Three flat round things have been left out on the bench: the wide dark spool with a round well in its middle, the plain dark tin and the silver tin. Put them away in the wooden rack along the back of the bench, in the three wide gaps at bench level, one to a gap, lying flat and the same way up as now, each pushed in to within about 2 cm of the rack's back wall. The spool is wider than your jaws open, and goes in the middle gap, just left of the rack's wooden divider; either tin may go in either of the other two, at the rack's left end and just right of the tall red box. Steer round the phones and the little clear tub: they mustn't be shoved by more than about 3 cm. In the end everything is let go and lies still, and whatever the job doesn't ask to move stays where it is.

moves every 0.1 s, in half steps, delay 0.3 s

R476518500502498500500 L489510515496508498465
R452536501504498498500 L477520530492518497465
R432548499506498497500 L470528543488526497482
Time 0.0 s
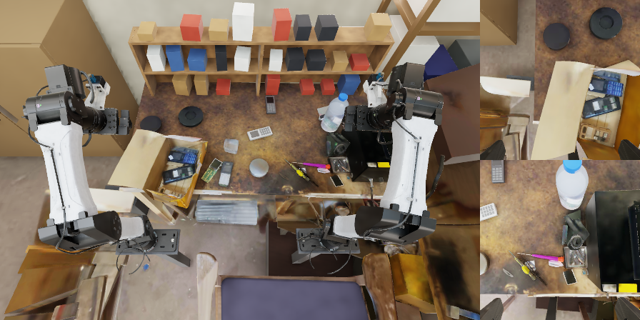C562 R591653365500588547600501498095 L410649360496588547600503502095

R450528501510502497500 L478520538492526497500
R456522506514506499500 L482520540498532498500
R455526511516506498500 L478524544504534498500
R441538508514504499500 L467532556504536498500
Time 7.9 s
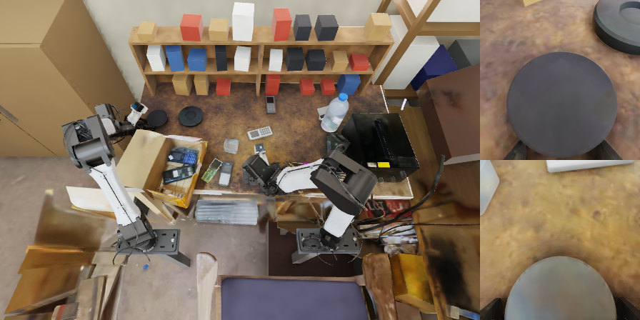C562 R521729364491576565599499514095 L404727417551562560575502434060

L504522576486458503500
L497524575488454501500
L493524573490452501500
L489524569492448501500
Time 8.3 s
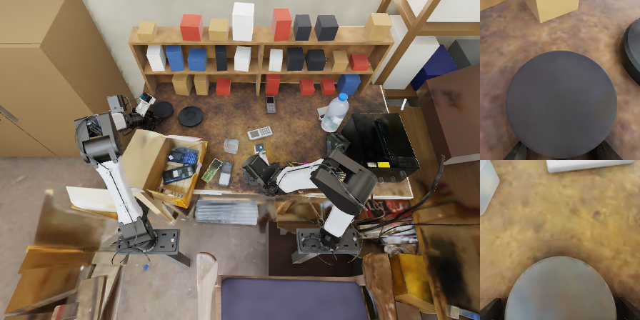C562 R521729364491576565599499514095 L409727429544564564582502442060

L487526568492446501500
L486526564498444498500
L486524562502440498500
L486524558510438495500
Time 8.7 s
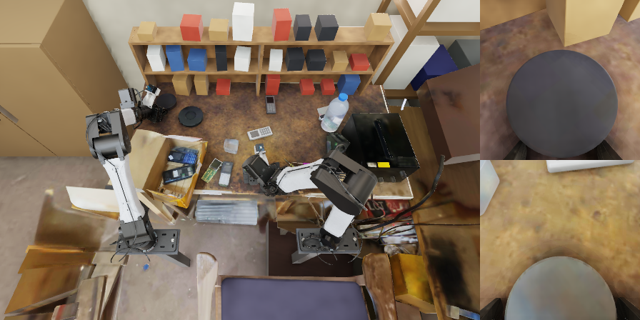C562 R521729364491576565599499514095 L413727440533564569590501456060

L490524555516442494500
L494524543514454495500
L499522534512460495500
L499520526510464495500
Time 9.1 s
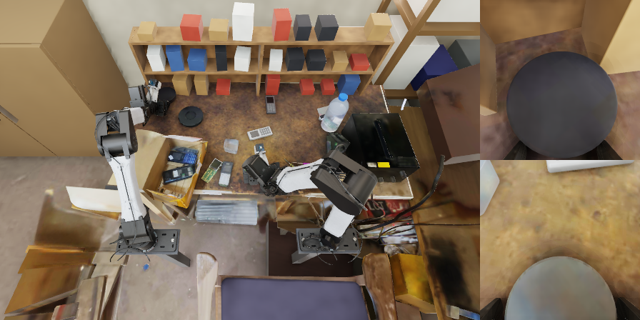C562 R521729364491576565599499514095 L413727448518562576597502475060

L496520522510466497500
L492518521510468497500
L487512515506474497500
L487508511502480498500
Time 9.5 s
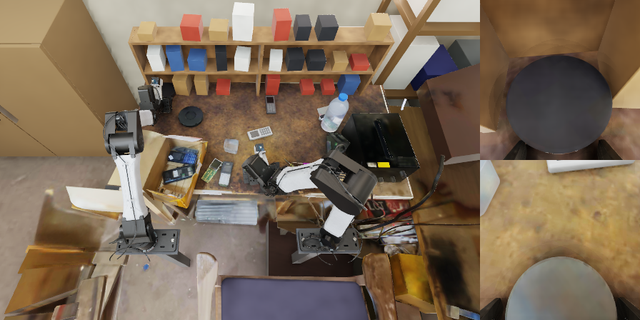C562 R521729364491576565599499515095 L414727455504554584600502493060

L485502508498486498500
L485502508498488498500
L484502506498488500500
L484502506500488500500
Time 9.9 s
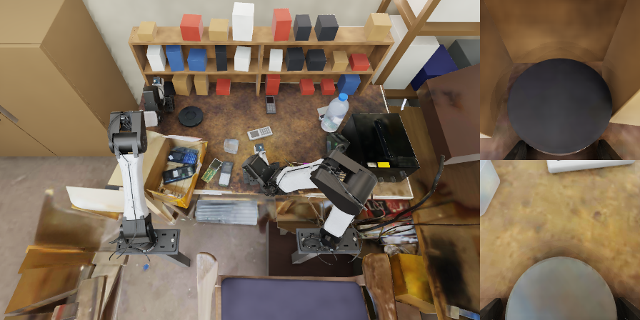C562 R521729364491576565599499515095 L415727457499550586600502501060

L484502506500490500500
L486502505500490500500
L486502505500490500500
L484502506500488500500
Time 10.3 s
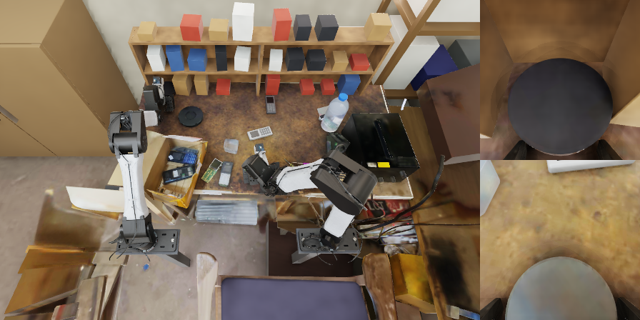C562 R521729364491576565599499515095 L415727457498551586600501501060

L484502506500488500500
L484502506500488500500
L486502505500490500500
L486502505500490500500
L486502505500492502500
L486502503500492502500
L488502503500492502500
L488502503500492502500
R500500498500500500495 L490480483494500501518
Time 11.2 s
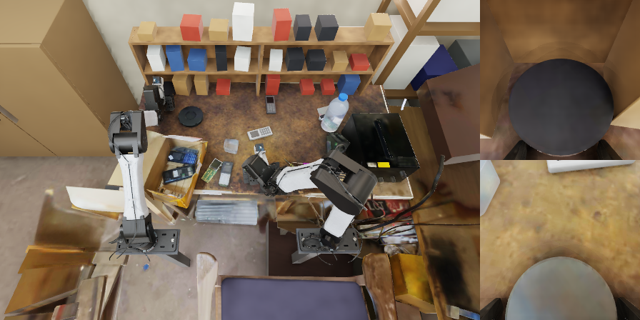C562 R521729364491576565599499515095 L415727457498551586600501502060

R500500500500500500495 L490458465488508501518
R500500500500500500495 L491444451482512502510
R500500500500500500495 L498430442482524504500
R500500500500500502495 L497414446486536503500
R500500500500500500495 L499408450492544505500
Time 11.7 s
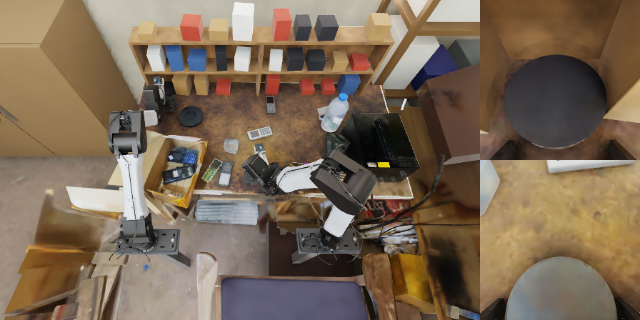C562 R521729364491576565599499515090 L416726454501554584600500499077

R500500500500500500495 L505410453496550504500
R500500498500500500495 L517420450501554506500
R500500500500500500495 L525430447502558504500
R507474509500500500495 L529434447506560503500
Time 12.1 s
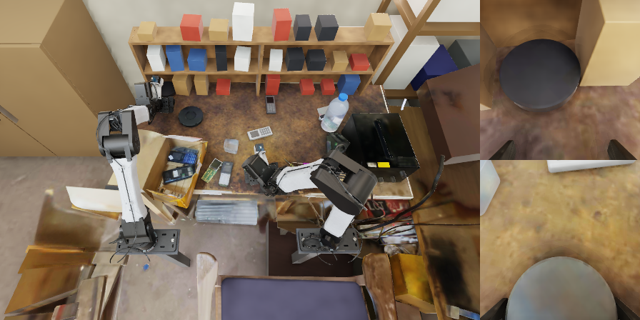C562 R521729364491576565599499515083 L417720446514563576598499482077

R512450519500502502495 L527434447508560503500
R520434538502502502495 L523438451512556501500
R526422556504502504495 L522438458514554501500
R524434556504500502509 L517434470518544500500
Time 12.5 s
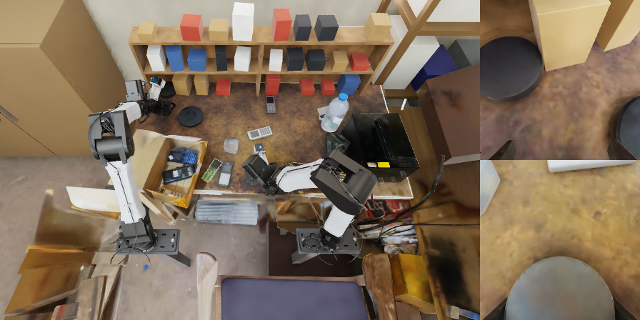C562 R521729365492576564599498515078 L421717438535566566590496456077

R528450557502500500500 L516438476520542500500
R530462561 L514448477518540500500
R533462569 L512456475518540500500
R534468575502498502500 L510470475516540498500
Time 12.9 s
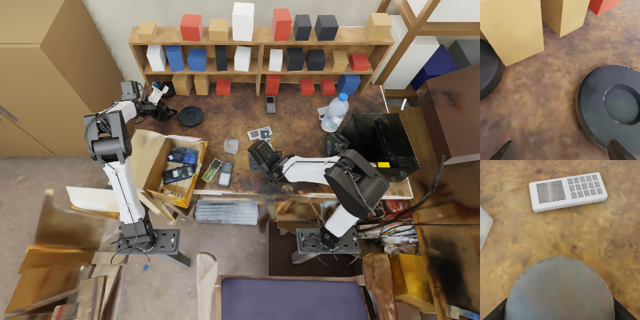C562 R525719373493576565599499511078 L426716430551566555577494436077

R530478577 L509492471512540497500
R530490575500498500500 L511508469510540497500
R530496575 L511528467506540495500
R530494577502498500500 L511538465504540496500
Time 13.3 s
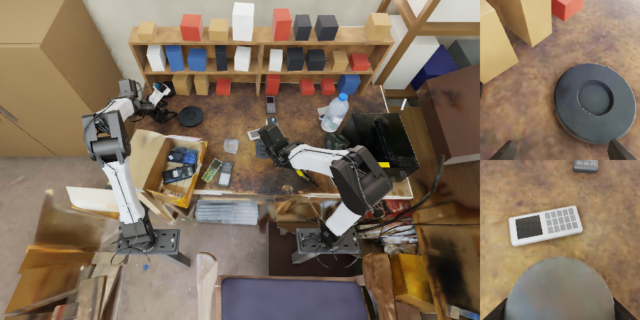C562 R532714385494575566600500509078 L429713427562562548563498422077

R530492579 L509538467506538495500
R530494581504498502500 L503520474506528495500
R531494583 L498500480506516495500
R531498583504498502500 L495484492506508495500
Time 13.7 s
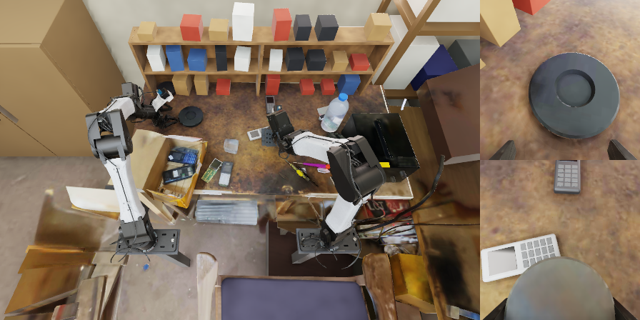C562 R538714397496576565600499507078 L431719423571561536546498411077

R531500583504498502500 L492478499506504495500
R530502581502500502500 L490478503506502495500
R530504579 L488480503
R532506579502500502500 L488484503
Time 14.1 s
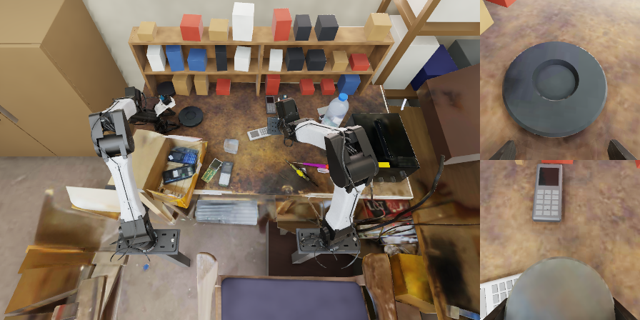C562 R544715409497576565600499505078 L433723420574561529538498408077

R534510579 L488484503
R534514577502500502500 L488484503
R532520577 L488484503
R530524573502500502500 L488484503
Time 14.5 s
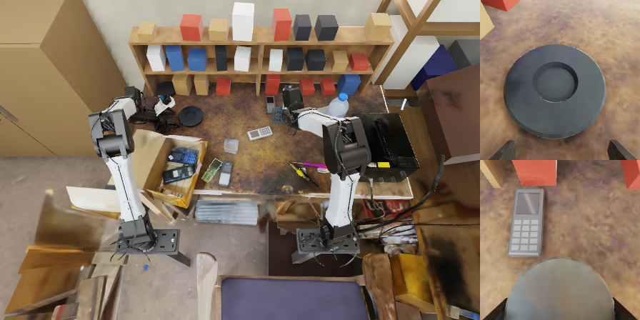C562 R550717424499576565600499503078 L433722420575560529537499407077

R524522562 L490488503
R521522550 L496492500
R516520541 L500496500
R514516537504500502500 L502496500
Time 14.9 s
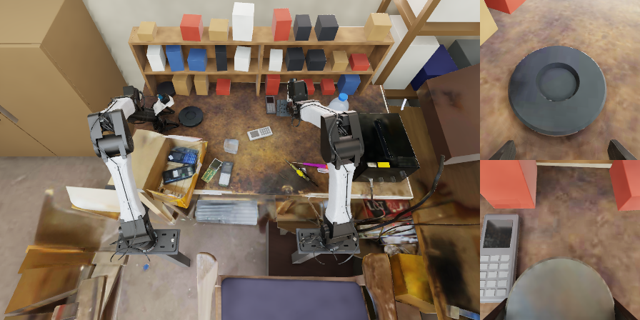C562 R556721436500576565600499501078 L432721420575559530538499407077

R509514531
R507512525
R506508521
R506506521
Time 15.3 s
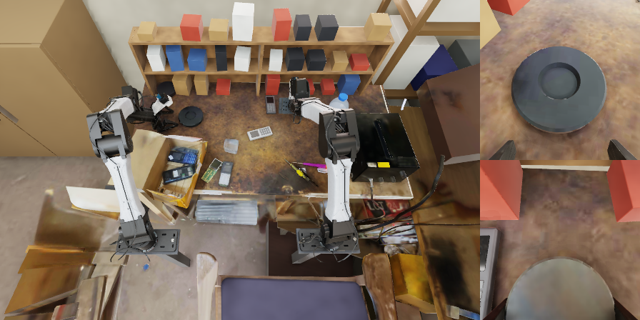C562 R559725442500576565600499501078 L431721420575558530538499407077

R506506521
R506506523506500501500
R506506521506500501500
R504502520506500501500
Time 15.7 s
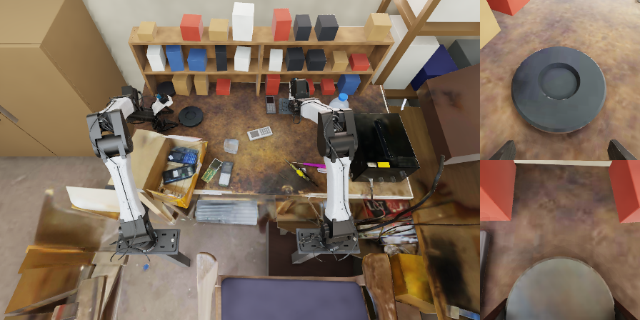C562 R560728444500576564600499501078 L431721420575558530538499407077

R504500516506500501500
R503498514
R503498512
R503498512
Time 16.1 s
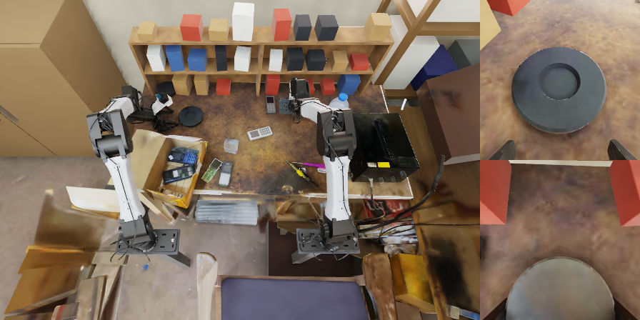C562 R561729445501576565600499500078 L431721420575558530538499407077

R503500512
R503498512
R503500512
R503498512
R503500512
R503498512
R503500512
R503500512
R503500512504498502514 L500516500
R503498512504498502514 L500532500
R501488490508500501509 L500546500
R501478466512500503500 L500558498
R498474444518500502500 L502558498
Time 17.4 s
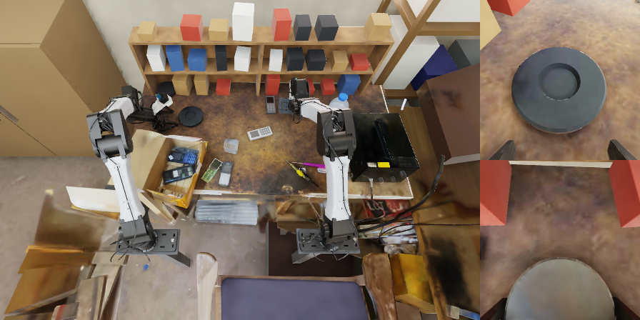C562 R561729445501576565600499500084 L431721420575558530538499407077

R495470430520500502500 L504550496
R494480440524502502500 L512536499
R489490449528502501500 L520528502
R491488473522502500500 L526524503
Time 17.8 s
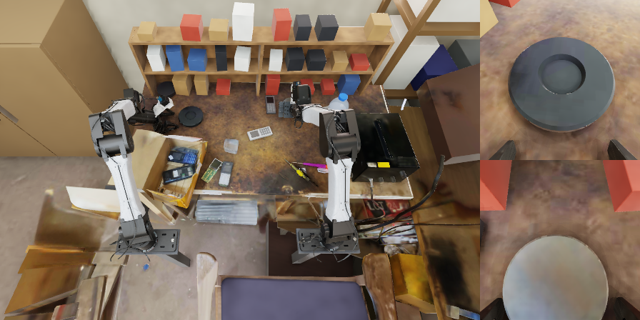C562 R562729439500574567600500500092 L431725421575558530538500407077

R495488486516502500500 L535524505
R498490496508500499500 L547524503494500501500
R500490496 L551524505494498501500
R498490496 L557526506494498501500
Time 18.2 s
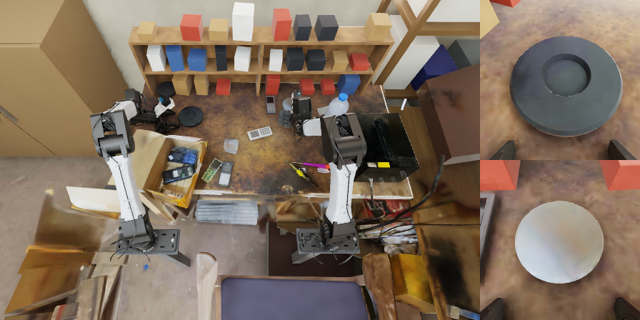C562 R561729431500567574600500500092 L432726422575558531537502407077

R498490496 L563524510494496503500
R498490496 L575522510492496503500
R498490496 L584524514492496503500
R498490496 L590522513492496505500
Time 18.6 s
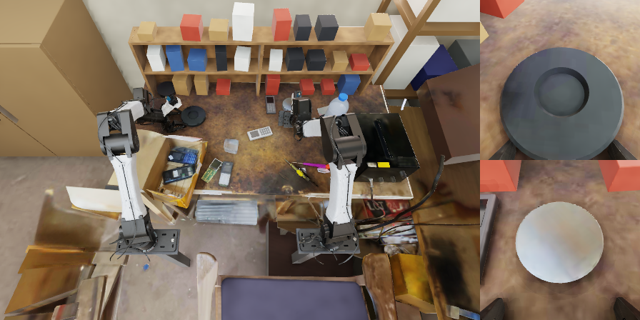C562 R561729431500566575600500500092 L439727424577557531536501407077

R498490496 L588524515494494505500
R500490496 L582524518496492502500
R500490498 L576526520496490502500
R500490500 L572528521496490502500
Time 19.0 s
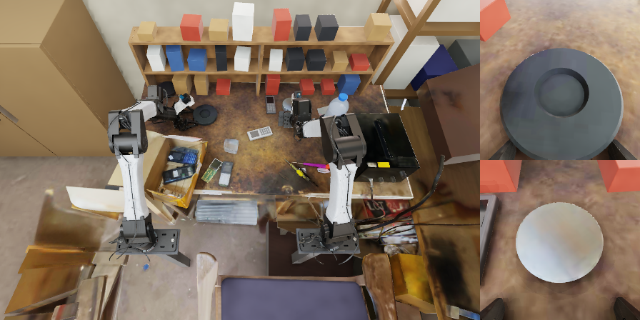C562 R561729431500565576600500500092 L454726426578556528534500406078

R502490502 L570530521496490502500
R502490502 L569528523496490502500
R500490502 L569526525498490502500
R502490502 L565526524498490502500
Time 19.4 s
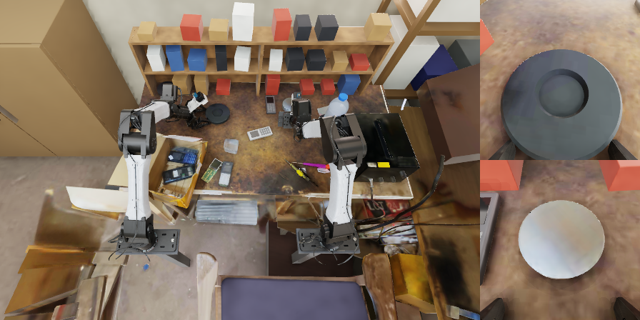C562 R560729430500565576600500500092 L466726428578556528534500406078

R502492502 L563526522498490502500
R502490502 L560526520498488502500
R502490502 L558528520498488504500
R500490502 L556526518498488502500
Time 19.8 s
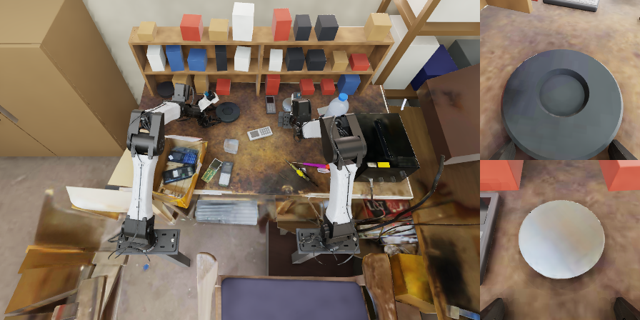C562 R560729430500565576600500500092 L477726430579555528534500406078

R502490502 L552526519498488502500
R502490502 L536528514498488502500
R502490502 L530528515498488504500
R502492502 L525528514498490504500
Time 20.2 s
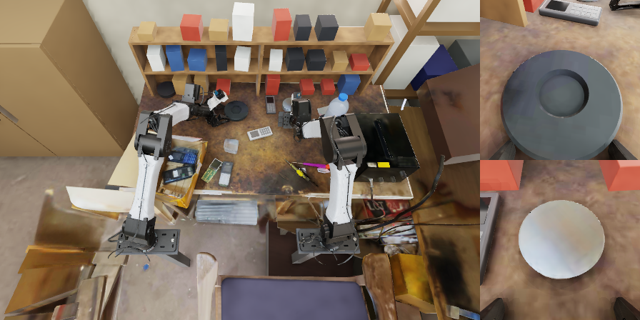C562 R560729430500565576600500500092 L487726432579554529535499406078

R502492502 L525528514498490504500
R500490502 L523528512500490504500
R500492502 L515522511500492504500
R502492502 L509516511500492504500
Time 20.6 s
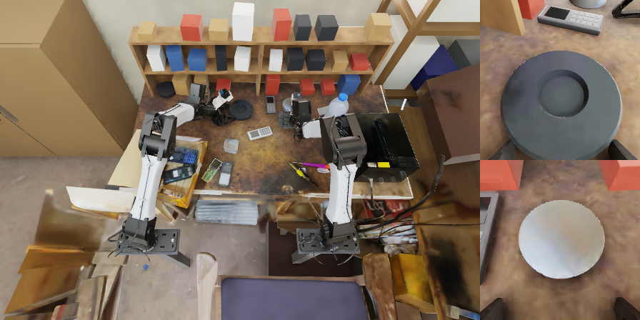C562 R560729430500565576600500500092 L493726433579553531537499407078

R502490504 L505512514498492504500
R502492502 L503508514498492504500
R502492504 L503508512500492504500
R502490504 L501510512500492504500
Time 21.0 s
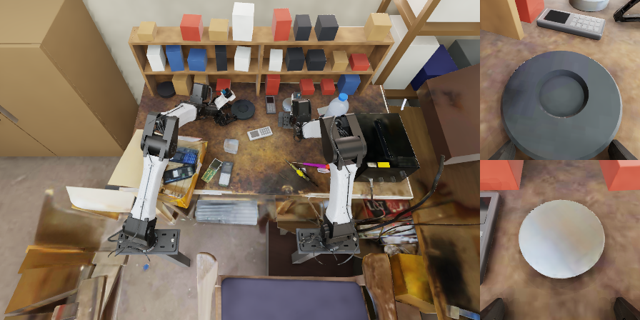C562 R560729430500565576600500500092 L495726433579554531537499407078

R502492504 L501512510502494504500
R502492504 L501512510502494504500
R502490504 L501512510502494504500
R500492502 L501512510502494504500
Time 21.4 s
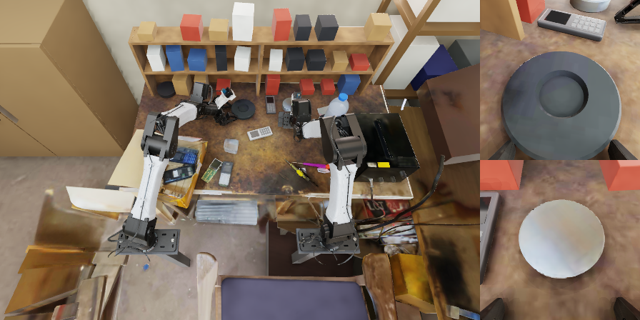C562 R560729430500565576600500500092 L495726434578554531538498407078

R502492504 L501512510502494504500
R502492504 L501512510502494504500
R502492504 L501512510502494504500
R502492504 L501510510502494502500
R502492504 L501508508
R500492504 L499508506
R500492502 L499508506
R502492502 L498508504
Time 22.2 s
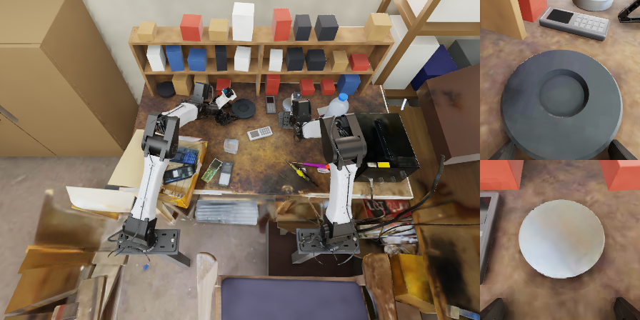C562 R560729430500565576600500500092 L495726434577555532539499408078

R502492502 L498508504
R502494502 L498508504
R502496502 L498508504
R502496502 L498508504
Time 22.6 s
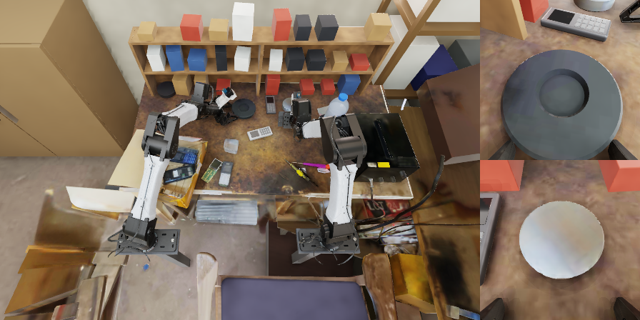C562 R560729430500565576600500500092 L496726434577555533540499408078

L498508504
L498508504
L498508502
L498508500
L498508498
